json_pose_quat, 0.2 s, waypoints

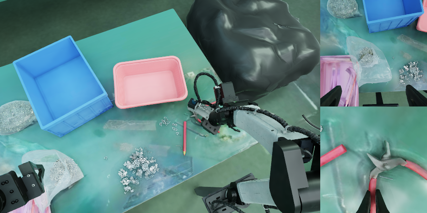R 284 -268 14, 25 17 -95, 55 -84 -1, 8. L 277 269 314, 47 -2 -88, -2 -100 2, 94. Camera 140 -11 749, 35 -15 -92, -41 -91 0
{"right": {"position": [0.284, -0.268, 0.014], "rotation": [0.046, -0.948, -0.281, -0.143], "gripper": 0.008}, "left": {"position": [0.277, 0.269, 0.314], "rotation": [0.010, 0.970, -0.005, 0.242], "gripper": 0.094}}

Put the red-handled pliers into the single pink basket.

{"right": {"position": [0.270, -0.278, 0.059], "rotation": [0.049, -0.948, -0.282, -0.139], "gripper": 0.000}}
